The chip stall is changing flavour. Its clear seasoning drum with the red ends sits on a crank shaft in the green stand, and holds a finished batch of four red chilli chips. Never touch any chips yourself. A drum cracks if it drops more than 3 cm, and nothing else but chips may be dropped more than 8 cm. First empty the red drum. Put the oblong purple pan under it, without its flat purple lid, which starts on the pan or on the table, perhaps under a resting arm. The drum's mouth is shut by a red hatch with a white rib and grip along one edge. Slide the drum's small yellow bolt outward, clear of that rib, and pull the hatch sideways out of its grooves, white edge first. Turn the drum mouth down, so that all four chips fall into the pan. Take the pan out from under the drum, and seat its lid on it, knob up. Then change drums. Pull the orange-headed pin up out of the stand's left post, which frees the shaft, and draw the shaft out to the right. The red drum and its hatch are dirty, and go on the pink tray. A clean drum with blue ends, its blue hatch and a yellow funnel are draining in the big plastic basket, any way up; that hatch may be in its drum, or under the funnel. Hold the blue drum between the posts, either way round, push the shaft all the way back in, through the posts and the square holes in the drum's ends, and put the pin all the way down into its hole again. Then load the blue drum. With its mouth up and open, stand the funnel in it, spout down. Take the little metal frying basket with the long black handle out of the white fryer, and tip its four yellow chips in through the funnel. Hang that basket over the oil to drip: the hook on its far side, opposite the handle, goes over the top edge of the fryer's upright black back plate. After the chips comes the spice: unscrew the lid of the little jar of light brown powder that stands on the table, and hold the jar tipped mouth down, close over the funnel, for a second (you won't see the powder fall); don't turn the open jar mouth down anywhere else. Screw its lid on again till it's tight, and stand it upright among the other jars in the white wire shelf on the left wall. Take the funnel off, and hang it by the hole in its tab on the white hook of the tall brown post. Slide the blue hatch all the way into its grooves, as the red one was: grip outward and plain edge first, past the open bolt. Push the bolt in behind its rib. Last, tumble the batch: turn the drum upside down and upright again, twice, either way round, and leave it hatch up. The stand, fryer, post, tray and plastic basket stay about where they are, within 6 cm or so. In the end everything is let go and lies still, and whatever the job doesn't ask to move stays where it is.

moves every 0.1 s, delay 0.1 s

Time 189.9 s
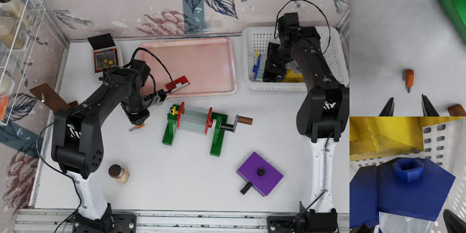C566 R572715385487597522475518405090 L451716339491599492550498413036

R500509498
R500509498
R500509498
R500509498
R500509498
R500509498
R500509498
R500509498
R500509498
R500509498
R500509498
R500508498
R500506498
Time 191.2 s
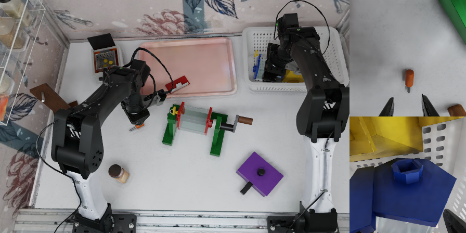C566 R572715385487597522475518405090 L451716339491599492550498413036

R500506499
R501505498
R501504498
R500504498
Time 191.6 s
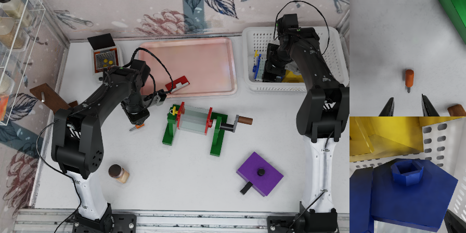C566 R572716385487597522475518405090 L451716339491599492550498413036

R500503498
R500503498
R501503498
R501503498
R500503498
R500503498
R501503498
R500503498
R500503498
R501503498
R501503498
R500503498
R500503498
R501503498
R500503498
R500503498
R501503498
R501503498
R500503498
R500503498
R500504498
R501503498
R500503498
R501503498
R501503498
R501503498
R500503498
R500503498
R501503498
R501503498
R500503498
R500503498
R500503498
R500503498
R500503498
R501503498
R500503499
R500503499
R500503499
R500503499
R500503499
R500503499
R500503499
R500503499
R500503499
R500503500
R500504500
R501505502
R501506504
R501507505
R501509506
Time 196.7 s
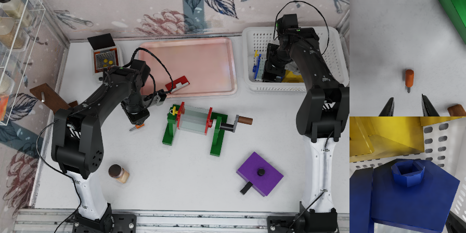C566 R572716385487597522475518405090 L451716339491599492550498413036

R500509505
R500509504
R500509503
R500509503
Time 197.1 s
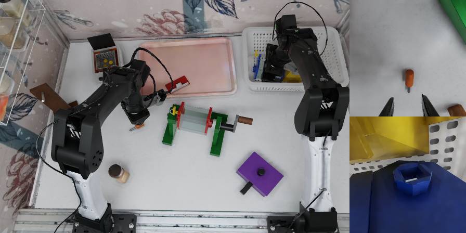C566 R572718386487597522474518405090 L451716339491599492550498413036

R500508503
R500508503
R500507502
R500507502
R500507502
R500507502
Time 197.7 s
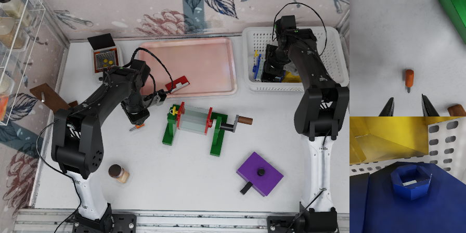C566 R572719386487597521474517405090 L451716339491599492550498413036

R500506502
R500505502
R500505502
R500505502
R500505502
R500505502
R500503503
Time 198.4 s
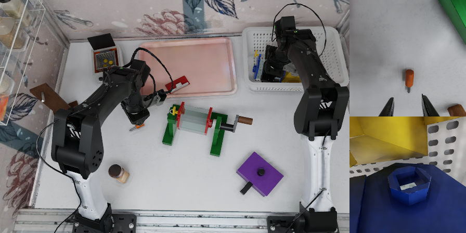C566 R572720386487597520474517405090 L451716339491599492550498413036

R500503503
R500503503
R500502503
R500501503
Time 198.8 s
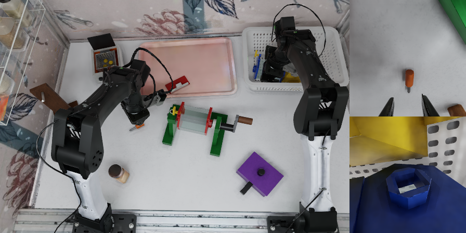C566 R571720386487597520474516405090 L451716339491599492550498413036

R501501503
R500501503
R500501503
R500501503
R501501503
R501501503
R500501503
R500501503501500500460
R501501503501500500460
R500501502501500500460
R500501501500500500460
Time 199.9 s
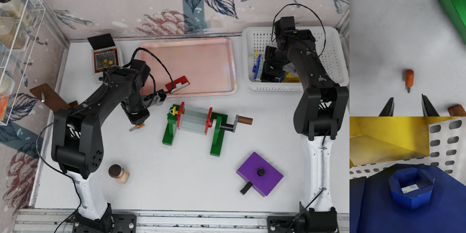C566 R571720386487597521474517405086 L451716339491599492550498413036

R500501501500500500460
R501499499499500500490
R501497496498500500490
R501494494497500500490
R501491491496500500490
R501491491495500500490
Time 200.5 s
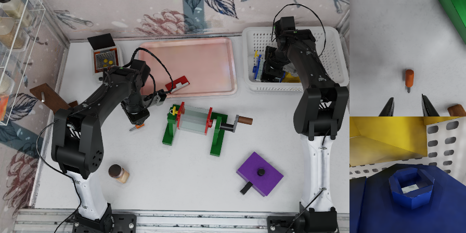C566 R572720385487597519474515405086 L451716339491599492550498413036

R501491493496500500490
R500492499499500500490
R500493503502500500490
R500492508504500500490
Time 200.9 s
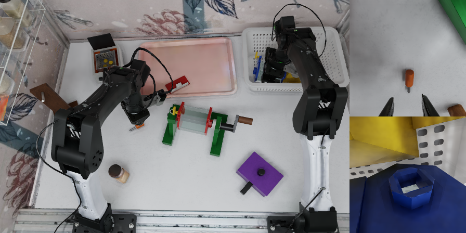C566 R572720383487598516474512404086 L451716339491599492550498413036

R500492511506500500490
R499492513507500501490
R499492512506500501490
R499492509505500501490
R500491507504500501490
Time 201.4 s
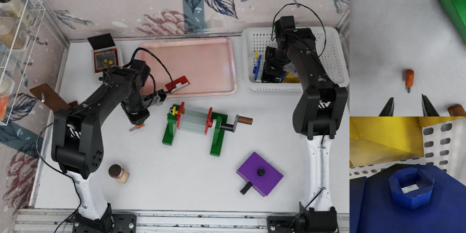C566 R572720385487598517474514404086 L451716339491599492550498413036

R500492506504500501490
R499492506503500500490
R499492505503500500490
R500491505503500501490
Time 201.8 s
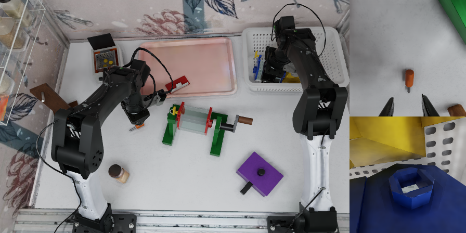C566 R572720385487598518474514404086 L451716339491599492550498413036

R500491506503500501490
R500491505503499501490
R500491505503499501490
R500491506503499501490
R500491506503500501490
R500490506503500501490
R499490506504500501490
R500487507505499501490
R501483507506499501490
R503473506510500501490
R504463507513500502490
R506450509517500502490
